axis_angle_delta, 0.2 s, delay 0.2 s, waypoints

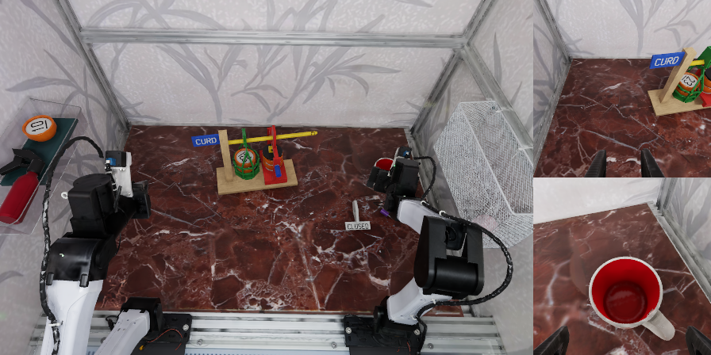R 443 -383 115, 80 -21 -56, -26 -96 -1, 95. L 246 302 334, 87 0 -49, 0 -100 0, 27. Camera -146 6 945, 57 0 -82, 2 -100 1

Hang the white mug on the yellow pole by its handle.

right position: 0.1 0.1 -1.4; rotation: -0.09 0.55 0.83 2.2; gripper: 9.6
left position: 0.1 0.0 0.0; rotation: -0.21 -0.33 -0.92 0.3; gripper: 2.8
